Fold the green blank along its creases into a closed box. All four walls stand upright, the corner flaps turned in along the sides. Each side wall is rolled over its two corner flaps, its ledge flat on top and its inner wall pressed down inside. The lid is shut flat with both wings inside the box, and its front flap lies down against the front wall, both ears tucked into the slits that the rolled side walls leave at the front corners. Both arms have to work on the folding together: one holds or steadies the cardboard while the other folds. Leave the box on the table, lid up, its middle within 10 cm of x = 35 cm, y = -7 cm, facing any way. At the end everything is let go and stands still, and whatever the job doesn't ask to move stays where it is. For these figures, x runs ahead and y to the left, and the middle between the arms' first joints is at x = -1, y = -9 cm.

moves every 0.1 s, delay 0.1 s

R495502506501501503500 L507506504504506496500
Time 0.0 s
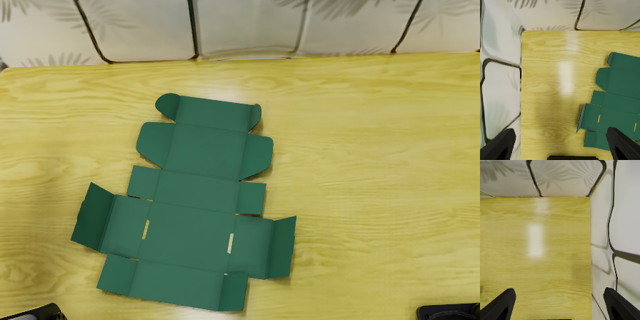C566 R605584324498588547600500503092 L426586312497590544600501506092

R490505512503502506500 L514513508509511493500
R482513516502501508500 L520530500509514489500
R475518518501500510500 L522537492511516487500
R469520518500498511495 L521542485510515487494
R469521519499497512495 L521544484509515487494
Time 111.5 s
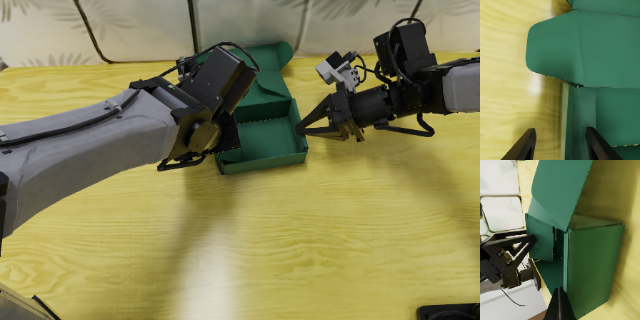C566 R528644329413548495548588507000 L491647328502590543597488519051

R502503499 L500514503496500517488
R502503499 L503512502497500509483
R502503499 L506510501498501503488
R502503499 L505508500498500501486
R502503499 L504507501498500501492
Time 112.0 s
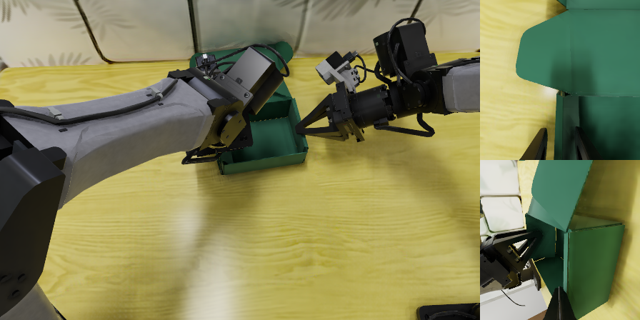C566 R528644329413548495548588507000 L493649330492591542598500518027

R502503499 L503508500
R502503499 L503508500
R502503499 L503508500
R502503499 L502508500498500502500
R502503499 L502507499
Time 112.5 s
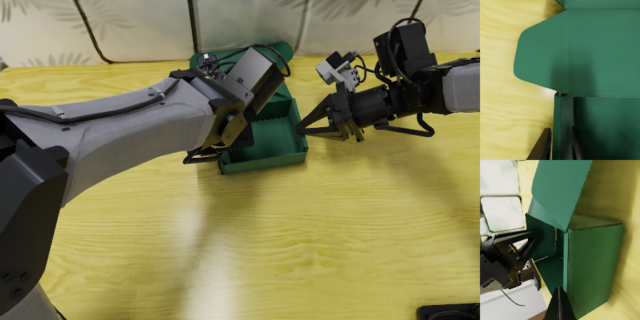C566 R528644329413548495548588507000 L494650330492591542598500518021

R502503499 L502504499
R502503499
R502503499
R502503499 L499500500500500500492
R502503499 L499500500500500500492
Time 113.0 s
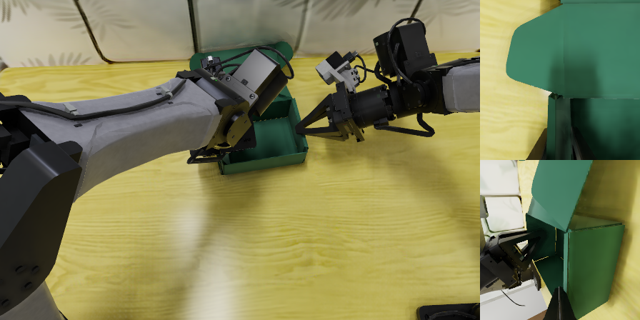C566 R528644329413548495548588507000 L494651330492591541599501517019

R502503499
R502503499
R502503499
R502503499
R502503499 L499500500500499500494
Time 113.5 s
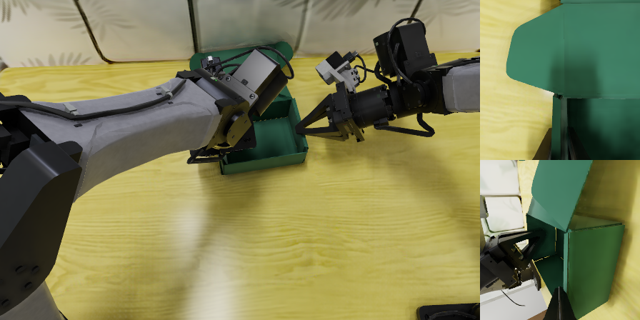C566 R528644329413548495548588507000 L494651330492591541599501517014

R502503499 L499500500500499500494
R502503499
R502503499
R502503499
R502503499
R502503499
R502503499
R502503499
R502503499
R502503499
R502503499
R502503499
R502503499
R502503499 L502500501500503500500
R502503499 L504500503500505500500
R502503499 L505500504500507499500
R502503499 L505500506500509500500
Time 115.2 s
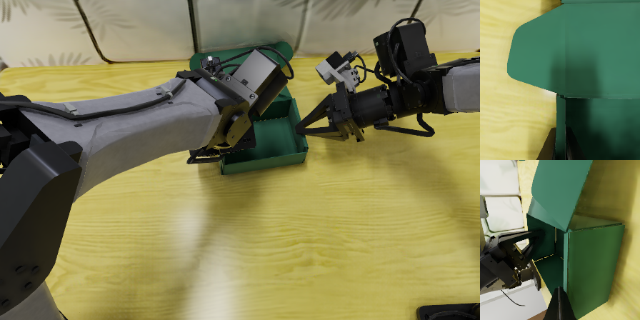C566 R528644329413548495548588507000 L494651330492591541599501517009

R502503499 L505500506499510500500
R502503499 L505500508499510499500
R502503499 L504500508500508499500
R502503499 L503500508500507499500
R502503500 L503500507500505499500
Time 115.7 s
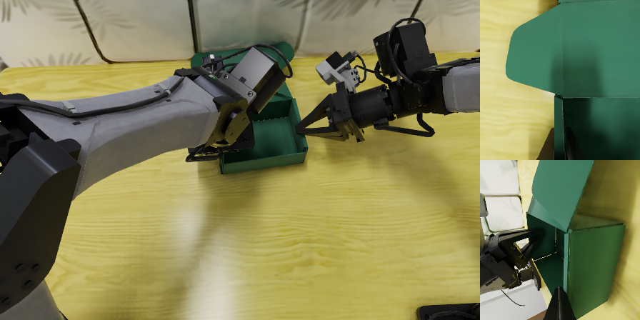C566 R528644328413548495548588507000 L494651330493591540599502513009

R502503500 L502500506500504499500
R502503499 L502500506501504499500
R502503500 L502500506501504499500
R502503500 L502500506501504499500
R502503499 L502500506501504499500
R502503500 L501502502498504500507
R502503500 L500504498496504500508
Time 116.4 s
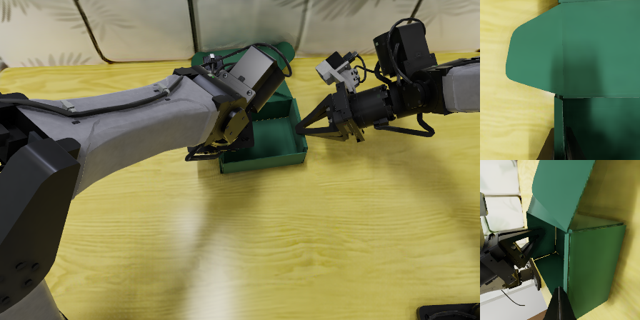C566 R528644328412548495548588507000 L494651330493591540599502512010

R502503500 L499497491494502499515
R502503500 L500490484491502497510
R502503500 L504476481490503493505
R502503500 L507464481490504490500
R502503500 L515456490492507482500
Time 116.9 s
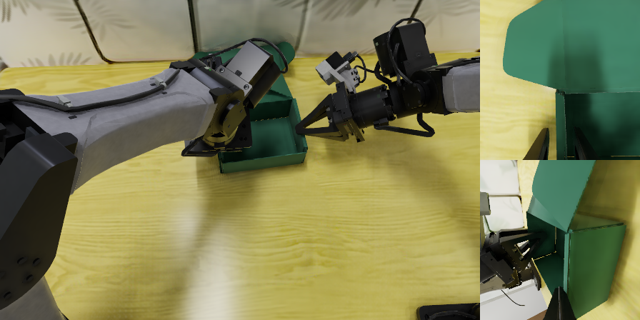C566 R528644328412548495548588507000 L494651329496594533599501510025

R502503500 L522453499493509475500
R502503500 L523460507492509471500
R502503500 L522467510491509470500
R502503500 L522471510491509470500
R502503500 L521475509490509470500
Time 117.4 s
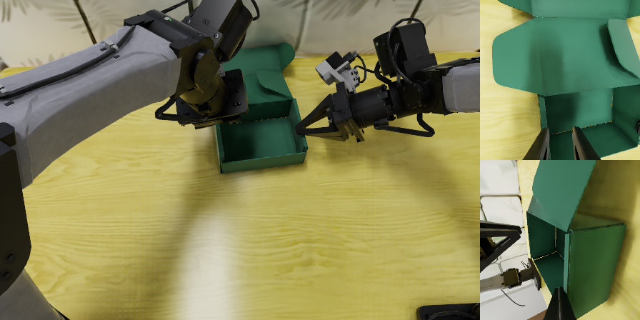C566 R528644328412548495548588507000 L498638334523594525596474508025

R502503500 L521482511489509472491
R502503500 L520487514489509472491
R502503500 L521494518490510475489
R502503500 L521499520492511476494
R502503500 L522504523492510478494
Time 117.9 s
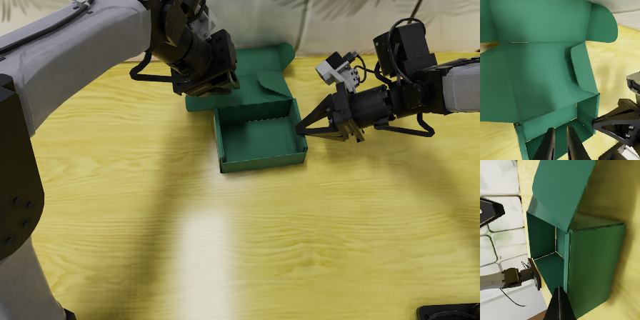C566 R528644328412548495548588507000 L501634345552584516584447509012

R502503500 L521508523491510479500
R502503500 L518506524494507482500
R502503500 L514505522496505486500
R502503500 L511503513499503491500
R502503500 L510501508502501495500
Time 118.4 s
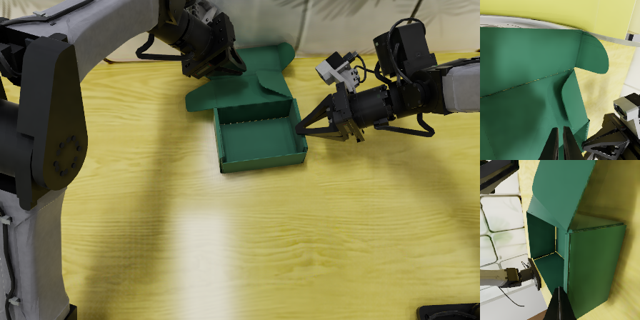C566 R528644328412548495548588507000 L505640358566575508574434510007

R502503500 L512503500501501496493
R502503500 L514506497501501496493
R502503500 L513510492499501497500
R502503500 L511514487497502498500
R502503500 L510511486496503498500
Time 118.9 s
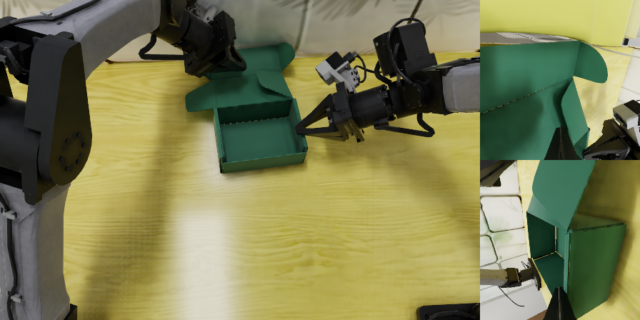C566 R528644328412548495548588507000 L506642360567574510573433509000

R502503500 L509507487497503498500
R502503500 L508505489497502498500
R502503500 L508505489497502498500
R502503500 L508504490497502498500
R502503500 L508504490497502498500
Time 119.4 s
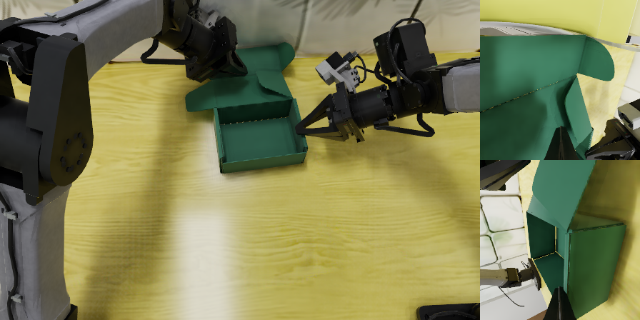C566 R528644328412548495548588507000 L506643359566574509574433510000

R502503500 L508504490497502498500
R502503500 L507503491498502498500
R502503500 L506500494499501498500
R502503500 L504498498
R502503500 L502495501
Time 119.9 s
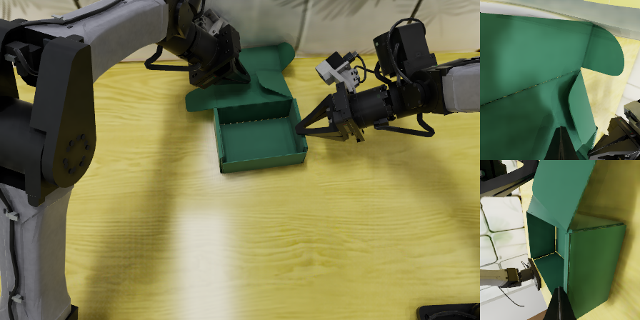C566 R528644328412548495548588507000 L508645356567574506574433510000

R502503500 L501495501
R502503500 L500496501
R502503500 L500496501
R502503500 L500497500
R502503500 L499497500
R502503500 L499497501
R502503500 L499497500
R502503500 L499497500
R502503500 L499497500
R502503500 L499497500
R502503500 L500497500
R502503500 L500497500
R502503500 L500497500
R502503500 L500497500
R502503500 L499498500
R502503500 L499498500
R502503500 L502498504501498499500
R502503500 L504498508502496499500
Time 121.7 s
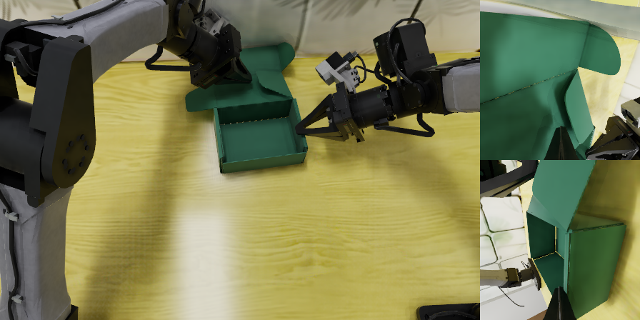C566 R528644328412548495548588507000 L508645356568573506573432510000

R502503500 L505501507502495499500
R502503500 L507504503501495500500
R502503500 L508504499499497501500
R502503500 L508504497499499502500
R502503500 L507501499499499503500
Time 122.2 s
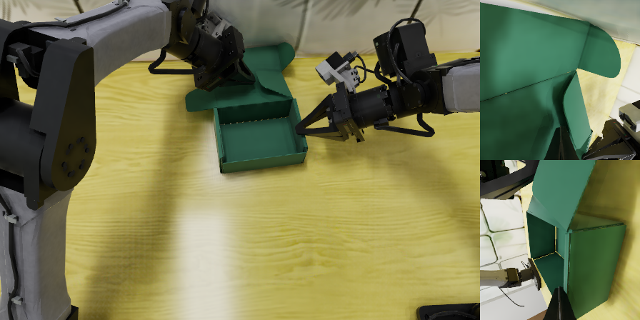C566 R528644328412548495548588507000 L510645356569572508571431514000

R502503500 L506500500499499503500
R502503500 L506498503499499503500
R502503500 L508496504
R502503500 L509494506
R502503500 L509496506
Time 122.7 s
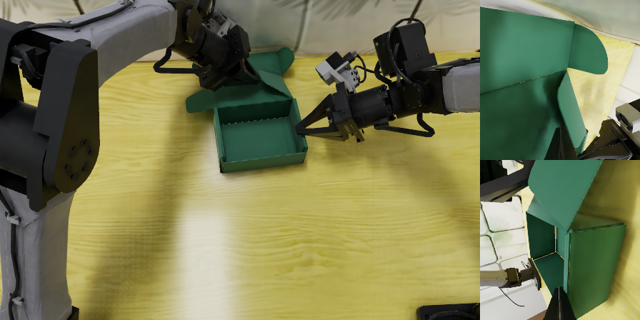C566 R528644328412548495548588507000 L512644356568573508571431514000

R502503500 L508500505498500503500
R502503500 L507503505498499504500
R502503500 L507507505497499504500
R502503500 L507512505496499504500
R502503500 L508514506496499504500
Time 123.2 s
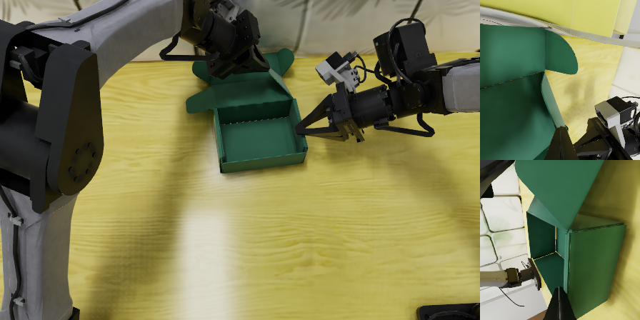C566 R528644328412548495548588507000 L516637357570571509570430511000

R502503500 L508518506496499504500
R502503500 L507522505496499505500
R502503500 L506523505496499505500
R502503500 L504523504497500505500
R502503500 L502523503497501504500
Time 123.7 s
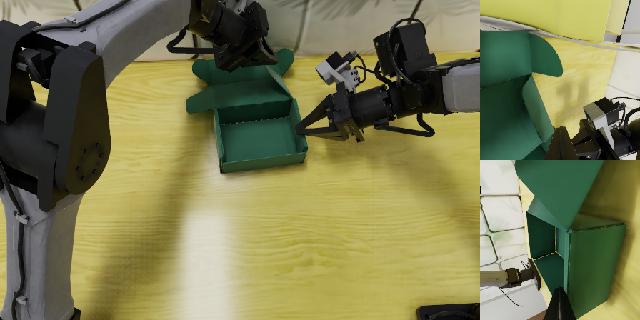C566 R528644328412548495548588507000 L520635359570570510570429510000

R502503500 L496522500496502504500
R502503500 L491521498496503504500
R502503500 L482518498496503504500
R502503500 L477514498497503503500
R502503500 L474511502497501503500
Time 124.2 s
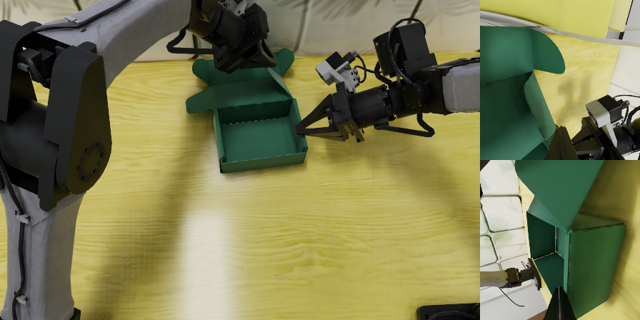C566 R528644328412548495548588507000 L518635358569572508571430510000

R502503500 L475509503498500503500
R502503500 L485507502498500502500
R502503500 L493506501499500501500
R502503500 L496506499
R502503500 L497506499
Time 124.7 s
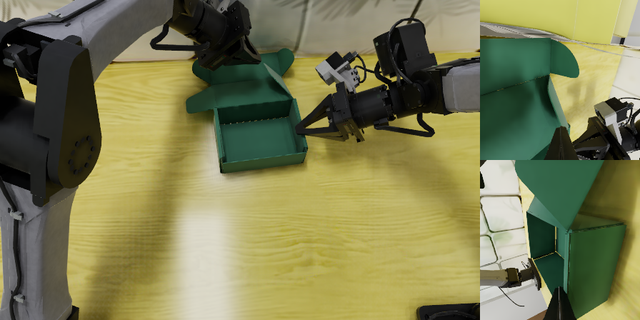C566 R528644328412548495548588507000 L512636360568572509571431512000

R502503500 L497505499
R502503500 L497504500
R502503500 L497504500
R502503500 L497504500
R502503500 L498504500
R502503500 L498504500
R502503500 L499504499
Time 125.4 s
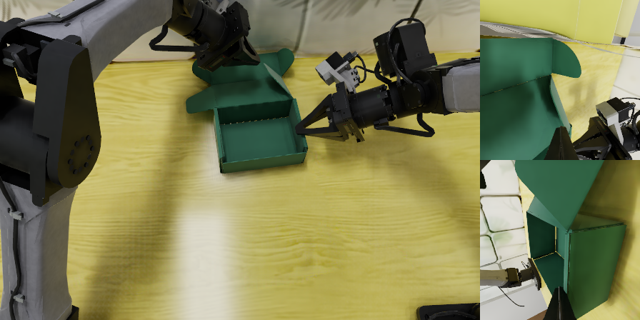C566 R528644328412548495548588507000 L512636360568573509572431512000

R502503500 L499504499
R502503500 L500504499
R502503500 L500503499
R502503500 L500503499
R502503500 L500503499
R502503500 L500503499
R502503500 L500503499
R502503500 L500503500
R502503500 L500502500
R502503500 L500502500
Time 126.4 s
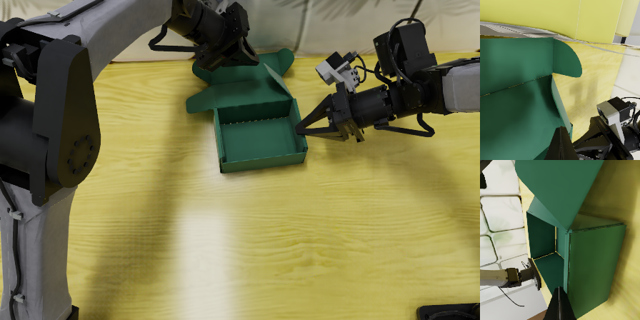C566 R528644328412548495548588507000 L511637360568573509572431511000

R502503500 L500502500
R502503500 L500502500
R502503500
R502503500 L500502501
R502503500
R502503500
R502503500 L502503504502499500500
R502503500 L504504508504498499500
R502503500 L504510506504498499500
R502503500 L505514504503498499500
R502503500 L505514500502498500500
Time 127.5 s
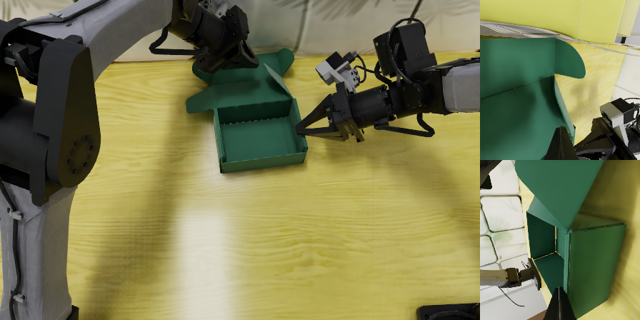C566 R528644328412548495548588507000 L511639359568573509572431511000

R502503500 L505511499501498500500
R502503500 L506506500500497500500
R502503500 L507502502500497501500
R502503500 L511500503501497501500
R502503500 L514500503500498501500
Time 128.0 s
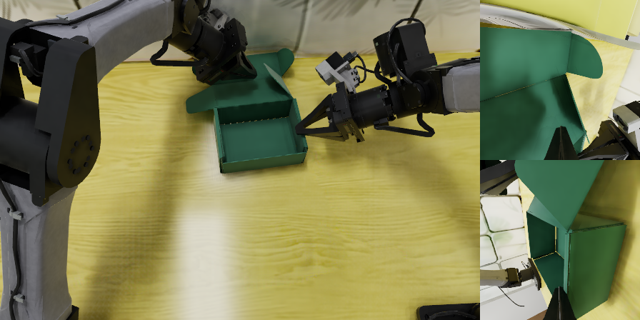C566 R528644328412548495548588507000 L511643358568573507572432514000

R502503500 L516500504
R502503500 L516499506501498502500
R502503500 L516496509501497502500
R502503500 L516492511502497502500
R502503500 L516493510502497502500
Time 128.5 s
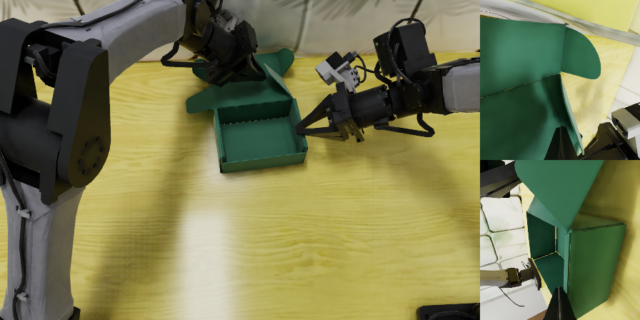C566 R528644328412548495548588507000 L515644357568573506572432515000

R502503500 L516495509502498502500
R502503500 L515497507
R502503500 L514497507502499501500
R502503500 L510497506
R502503500 L507497505503499501500
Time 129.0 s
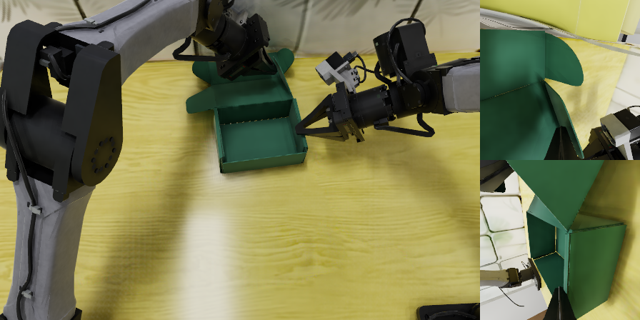C566 R528644328412548495548588507000 L520642359568573507572431513000

R502503500 L506497505502498501500
R502503500 L506497505502498501500
R502503500 L506497505502498501500
R502503500 L506497505502498501500
R502503500 L505497505502498501500
R502503500 L503497505
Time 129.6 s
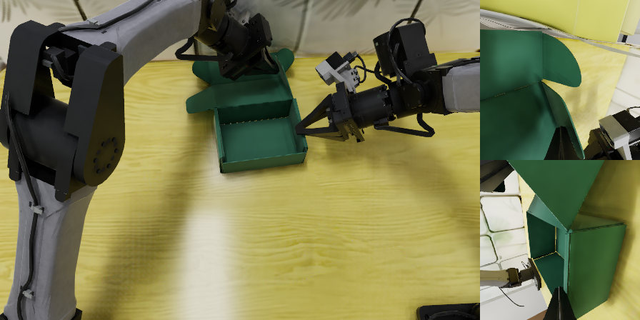C566 R528644328412548495548588507000 L521642359568573507572432513000

R502503500 L501499504
R502503500 L500499504
R502503500 L500500503
R502503500 L500499502
R502503500
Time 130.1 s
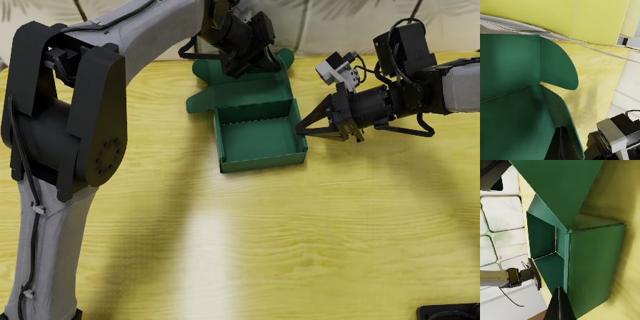C566 R528644328412548495548588507000 L521642360567574509572432514000

R502503500
R502503500
R502503500 L498499498501502500500
R502503500 L495498496501503500500
R502503500 L491497495500503500500
R502503500 L488496494500504500500
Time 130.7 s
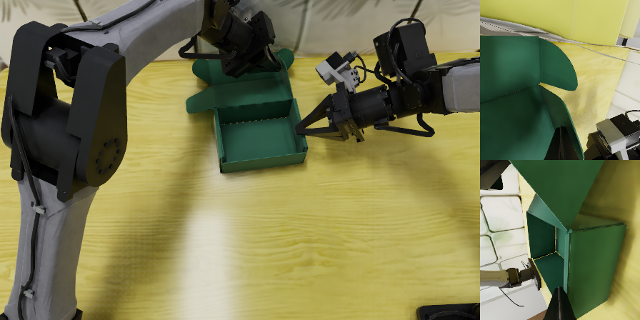C566 R528644328412548495548588507000 L521642360567573509572432513000

R502503500 L487495493500504500500
R502503500 L486494492500504499500
R502503500 L481492487499504499500
R502503500 L476489480498505499500
R502503500 L469478480501505496500
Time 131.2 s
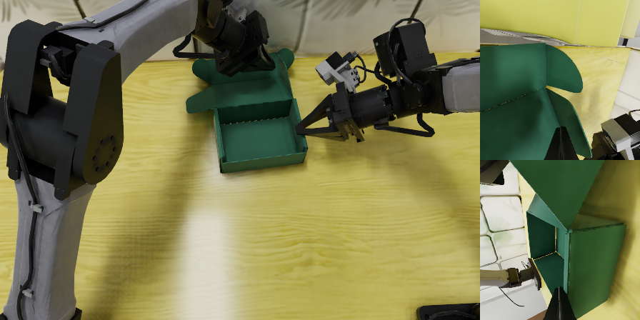C566 R528644328412548495548588507000 L518643361567574509573433511000

R502503500 L465461483506505493500
R502503500 L462451485511504488500
R502503500 L462450486515503484500
R502503500 L460462480514502483500
R502503500 L459472477513502483500
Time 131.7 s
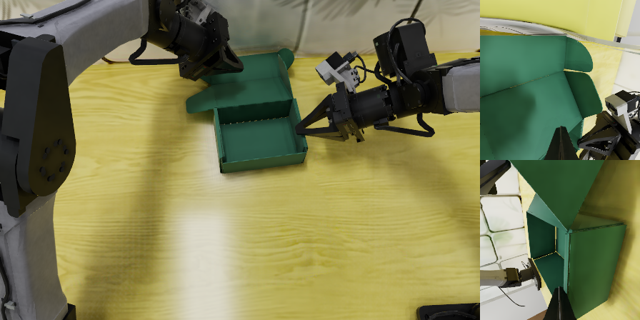C566 R528644328412548495548588507000 L503638357572569513568427509000

R502503500 L459482475512502486500
R502503500 L459487475511503488500
R502503500 L460489476512503489500
R502503500 L460491477512502489500
R502503500 L463496479511501491500
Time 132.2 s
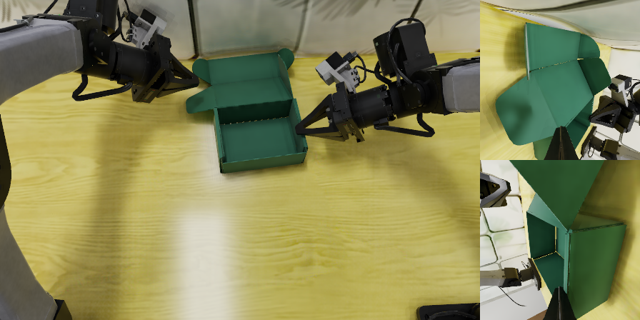C566 R528644328412548495548588507000 L483639349578559520559419509000

R502503500 L467499482511499492500
R502503500 L481505487507499495500
R502503500 L493509490504499497500
R502503500 L503504494503500497500
R502503500 L505505494502500497500
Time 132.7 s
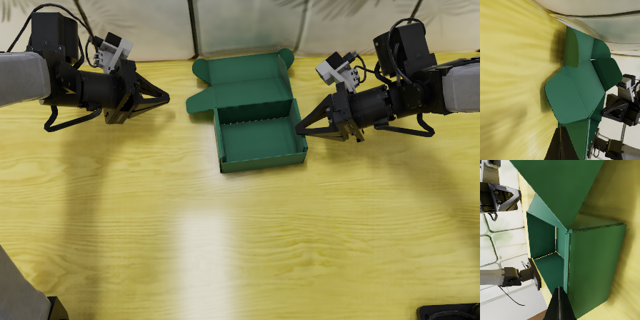C566 R528644328412548495548588507000 L472645346579555527555417509000

R502503500 L507510492
R502503500 L509515491
R502503500 L510517488497502498500
R502503500 L509518486495502498500
R502503500 L506513485495502498500
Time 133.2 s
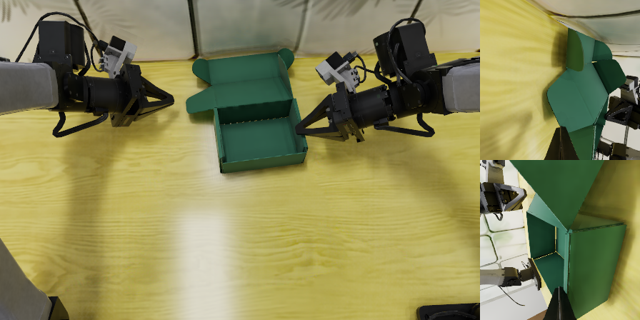C566 R528644328412548495548588507000 L473649347579553529554416507000

R502503500 L505510484495502498500
R502503500 L504508484495502498500
R502503500 L504507485495502498500
R502503500 L504507485495502498500
R502503500 L504507485495502498500
R502503500 L504506485496502498500
R502503500 L504506485496502498500
R502503500 L503505487496502498500
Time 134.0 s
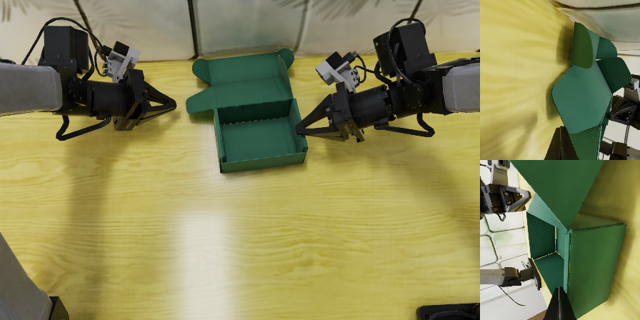C566 R528644328412548495548588507000 L474651345580554527554416509000

R502503500 L503501492498502498500
R502503500 L502499494
R502503500 L502499495
R502503500 L501500496
R502503500 L500499498
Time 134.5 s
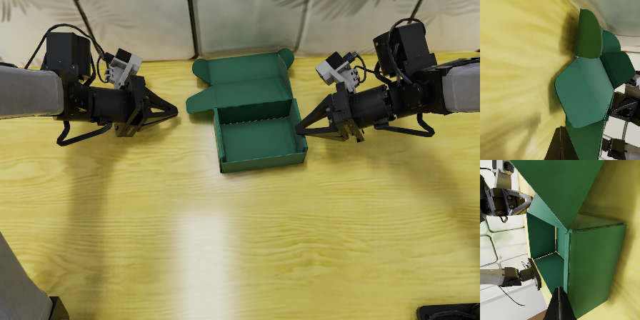C566 R528644328412548495548588507000 L475652343581553525553416510000

R502503500
R502503500
R502503500
R502503500
R502503500
R502503500 L500500504502498501500
R502503500 L501501507504498501500
R502503500 L503505507504497501500
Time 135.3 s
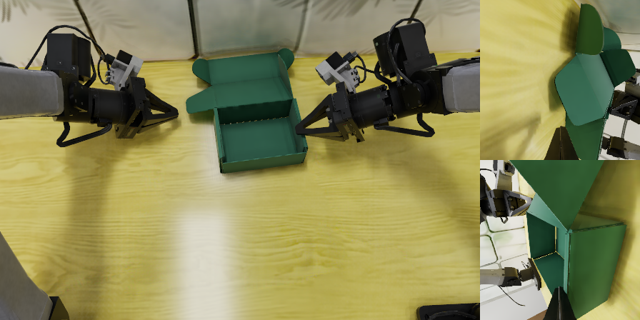C566 R528644328412548495548588507000 L475652342581553524553416510000

R502503500 L504507509503496501500
R502503500 L506509508502496501500
R502503500 L508509508501496501500
R502503500 L508510504499497502500
R502503500 L508510502498498502500
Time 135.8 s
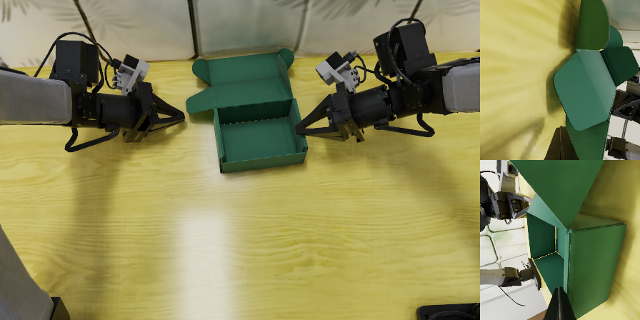C566 R528644328412548495548588507000 L478654341582552524551415509000

R502503500 L503507502497498502500
R502503500 L499505502497498502500
R502503500 L497501506497497502500
R502503500 L497498509497497503500
R502503500 L498494514497497503500
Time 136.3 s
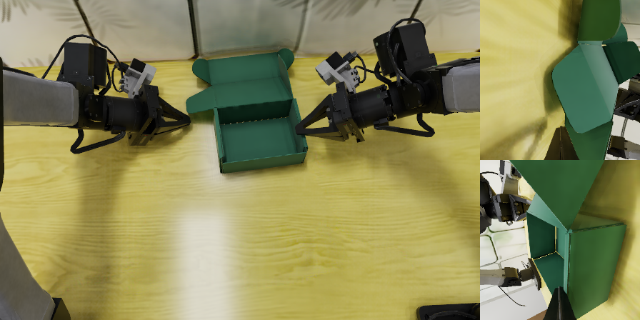C566 R528644328412548495548588507000 L480655339582553522552415511000

R502503500 L499490519499496503500
R502503500 L500488521500496503500
R502503500 L501490519499496502500
R502503500 L502488519499497502500
R502503500 L502487520500497502500
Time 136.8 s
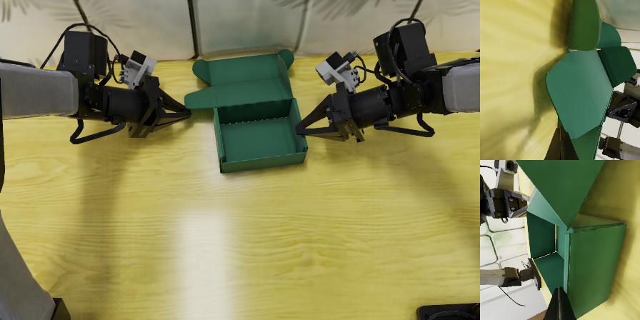C566 R528644328412548495548588507000 L481651343582553521552415513000

R502503500 L503488520500496503500
R502503500 L504489520500496503500
R502503500 L505490520500496503500
R502503500 L505489522501496503500
R502503500 L505490523501495503500
